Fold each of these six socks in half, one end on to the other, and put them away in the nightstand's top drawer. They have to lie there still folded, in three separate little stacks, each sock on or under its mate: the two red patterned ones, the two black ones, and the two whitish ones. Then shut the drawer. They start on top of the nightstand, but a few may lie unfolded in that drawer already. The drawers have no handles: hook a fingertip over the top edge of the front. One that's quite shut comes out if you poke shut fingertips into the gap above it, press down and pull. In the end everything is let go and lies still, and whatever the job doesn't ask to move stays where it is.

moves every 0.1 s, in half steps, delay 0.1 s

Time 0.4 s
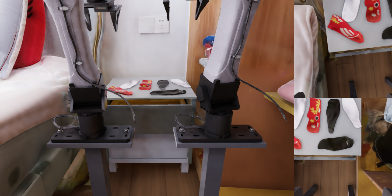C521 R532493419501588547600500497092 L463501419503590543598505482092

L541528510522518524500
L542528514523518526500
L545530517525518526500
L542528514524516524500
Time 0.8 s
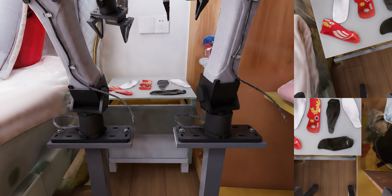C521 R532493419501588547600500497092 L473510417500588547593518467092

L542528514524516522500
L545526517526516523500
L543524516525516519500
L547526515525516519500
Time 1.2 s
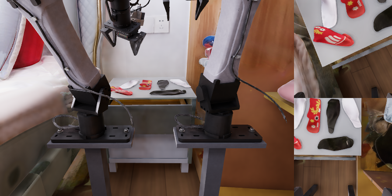C521 R532493419501588547600500497092 L482519416497586551583531454092

L547526517527516521500
L547524515525516519500
L549528516525516519500
L552534517523518520500
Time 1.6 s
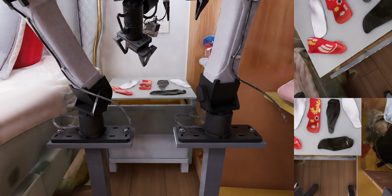C521 R532493419501588547600500497092 L490526416495582557572543445092

L551534516521518521500
L553536515522520523500
L557536516522522523500
L555534514521520521500
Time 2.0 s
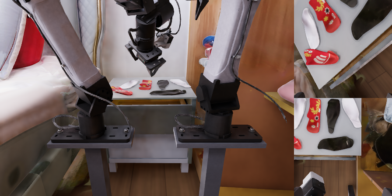C521 R532493419501588547600500497092 L499534415495578562559553439092

L557536514521522521500
L559536515522524523500
L555534514521522521500
L553540523521524521500
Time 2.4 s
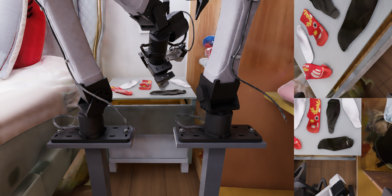C521 R532493419501588547600500497092 L508543415495574567543562434092

L552542532521524521500
L548538533520524519500
L542536541520524519500
L535530546520524517500
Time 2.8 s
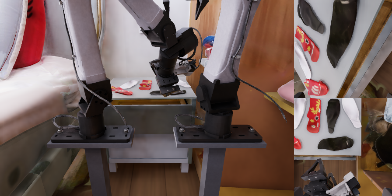C521 R532493419501588547600500497092 L515553418496571570526569432092

L529526547519522515500
L522520543517518514500
L512508538516512510500
L507504536514510510500
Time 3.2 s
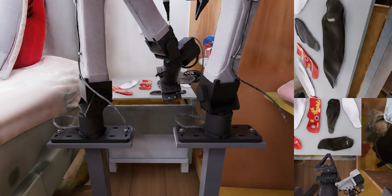C521 R532493419501588547600500497092 L520559422499568574512573433092

L501504531514510510500
L498508528512510511500
L498508526510510512500
L499508525510510512500
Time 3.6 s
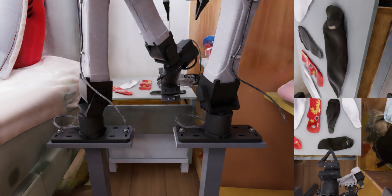C521 R532493419501588547600500497092 L521560426501565576504576435092

L499508525509510510500
L499510523507510510500
L499506517506506506500
L502502512505504503500
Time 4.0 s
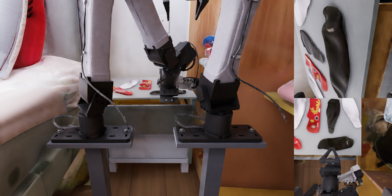C521 R532493419501588547600500497092 L521562428501563578497578437092

L500500506
L497502505
L497504503
L497504505
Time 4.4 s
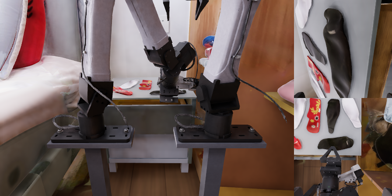C521 R532493419501588547600500497092 L521561429502562579495579438092

L497504505
L497504503
hold
hold
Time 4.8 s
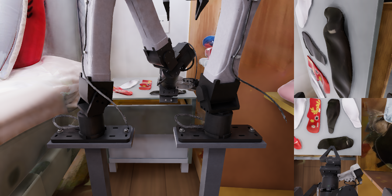C521 R532493419501588547600500497092 L521562430502561579495579439092

hold
L501504516498500501500
L501506535494500500500
L503520556
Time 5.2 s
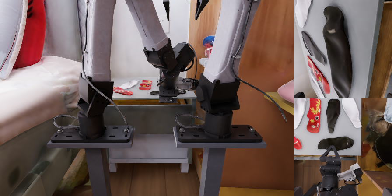C521 R532493419501588547600500497092 L520563430501562578495578438092

L518522570
L528524571503504495500
L529526566503506495500
L523524533497506497500
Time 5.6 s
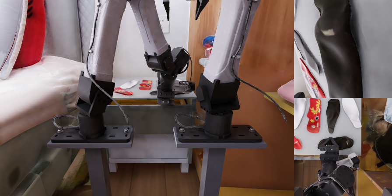C521 R532493419501588547600500497092 L519568440499563577496577437092

L517524501491508499500
L514530464483508499500
L511540442479506500500
L507546422475506501500
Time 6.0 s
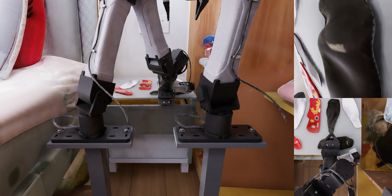C521 R532493419501588547600500497092 L519570444499562578498578438092

L505552402471506503500
L505552394471508503500
L500552393470506503500
L496554394463506503500
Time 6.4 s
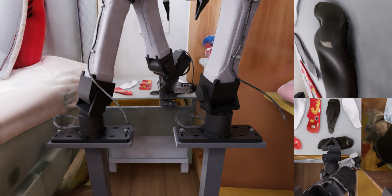C521 R532493419501588547600500497092 L520569438500561579499579439092

L496554392457504503500
L493554383451504505500
L490552373447506506500
L486556360441506506500
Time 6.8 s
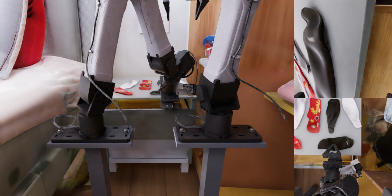C521 R532493419501588547600500497092 L522570431501566575500575434092

L481560351438506509500
L476560348434504510500
L472558350430504511500
L472554368438504509500
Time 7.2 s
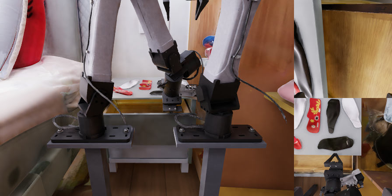C521 R532493419501588547600500497092 L523571419503575566499566425092

L472548377440502510500
L473544385443502511500
L472540389445502511500
L472536396447504512500
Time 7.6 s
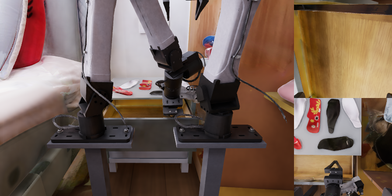C521 R532493419501588547600500497092 L523574410504584554499554416092

L472532402451502511500
L471530408454502512500
L473526412456502514500
L472522417458504513500
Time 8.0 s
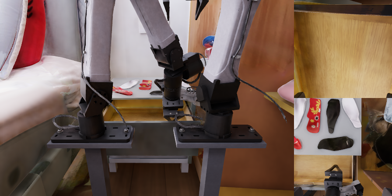C521 R532493419501588547600500497092 L522576405505589545499545411092

L473520418460504512500
L472516423462502514500
L472514431467502515500
L472512437471502513500
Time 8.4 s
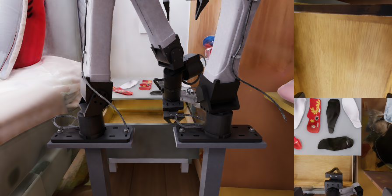C521 R532493419501588547600500497092 L522577401505593537499538407092

L474508443475502514500
L473508448477502513500
L473508448477502513500
L473508448477502513500
L474508449477502513500
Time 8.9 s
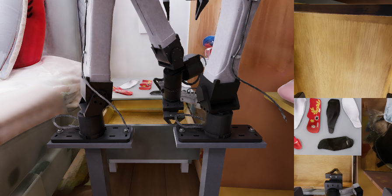C521 R532493419501588547600500497092 L522578400505593536499536407092

L474508449477502513500
L474498479477502513500
L475488506477504513500
L476486518479504513500
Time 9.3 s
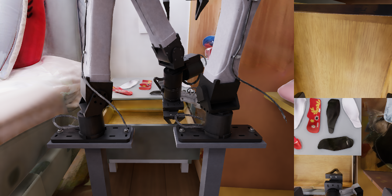C521 R532493419501588547600500497092 L522577399504594533499533406092

L463442522487504510500
L455404516491504511500
L437396511490514509487
L424402513490522507487
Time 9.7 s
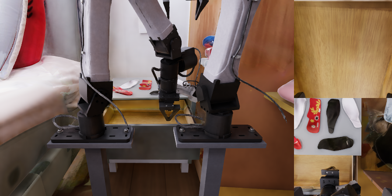C521 R532493419501588547600500497092 L518571403502596527498527404089

L414430506487526510492
L409450505481532514500
L415452510481536514500
L424450517484536509500
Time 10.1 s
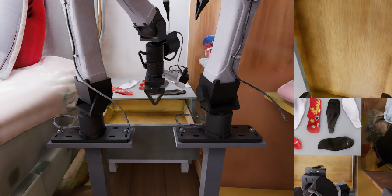C521 R532493419501588547600500497092 L506561408501597523491523403079

L434450529485540507500
L439454538485540505500
L442460541485540505500
L447476546481540508500
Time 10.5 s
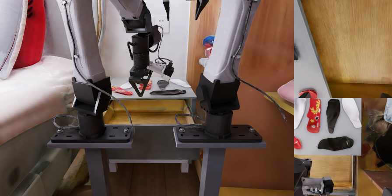C521 R532493419501588547600500497092 L495555416502598519479518404079

L452490546480542508500
L457494549479540507500
L458492553479538507500
L460490552480538504500
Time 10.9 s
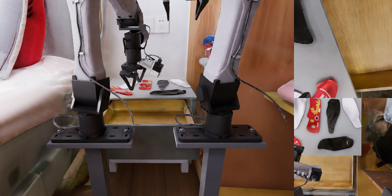C521 R532493419501588547600500497092 L488554428501599513464512407079

L462492547480536504500
L471492522480528504500
L476494510480524504500
L478492505480522504500
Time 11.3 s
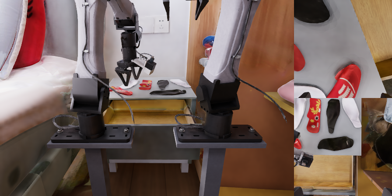C521 R532493419501588547600500497092 L483554439501600509452508413079

L477494507482518503500
L476494505482514503500
L480494496482512502500
L483494493484512501500
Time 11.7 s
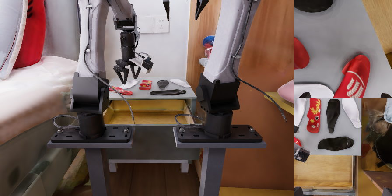C521 R532493419501588547600500497092 L481554444500600507446505416079

L482494491484510501500
L484494490484510501500
L485494492484508503500
L484494490484508501500
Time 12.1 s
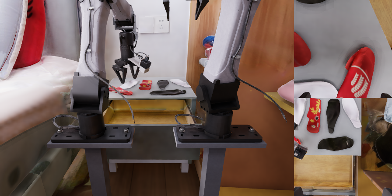C521 R532493419501588547600500497092 L479554447500600505442504418079

L487494485485506500500
L488494481486504502500
L490494476485502500500
L493494477485502500500
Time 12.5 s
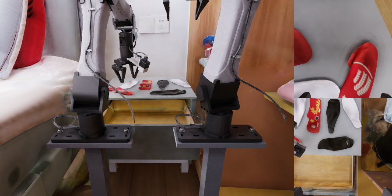C521 R532493419501588547600500497092 L479555448499600504441503420079

L493494477488502502500
L493494477488502502500
L493496479488500502500
L492496481490500501500
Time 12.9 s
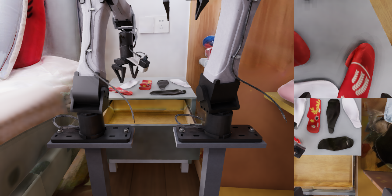C521 R532493419501588547600500497092 L478554447499600502440501420079

L496498487492500500500
L496502489
L501500496
hold
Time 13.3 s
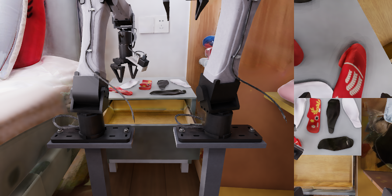C521 R532493419501588547600500497092 L477554445499600498440498420079

hold
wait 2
L494522502
L490538501
L485548500502498499500
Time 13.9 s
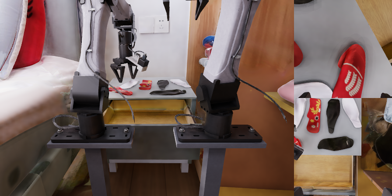C521 R532493419501588547600500497092 L477554445499600497440497420079

L488550502
L494544506
L497538509506498500500
L499536509506498500500
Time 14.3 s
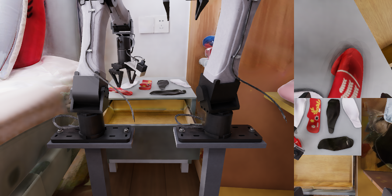C521 R532493419501588547600500497092 L476559444499600496441496419079

L498536507
L498534507
L497532505
L497532505
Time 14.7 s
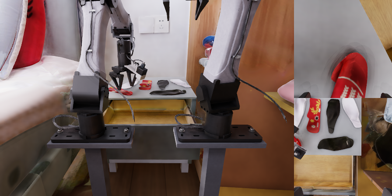C521 R532493419501588547600500497092 L476563444499600497441496419079

L497528503
L497524503
L497518503
L497516503
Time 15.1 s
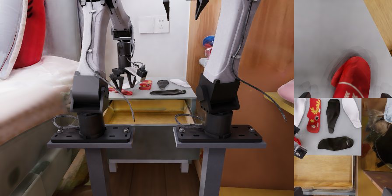C521 R532493419501588547600500497092 L476565445499600497441497419079

L496516501
L498516501
L498512501
L499506503
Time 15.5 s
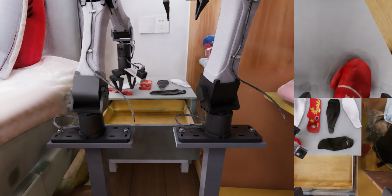C521 R532493419501588547600500497092 L475566444499600497441497419079

L499502503
hold
hold
hold
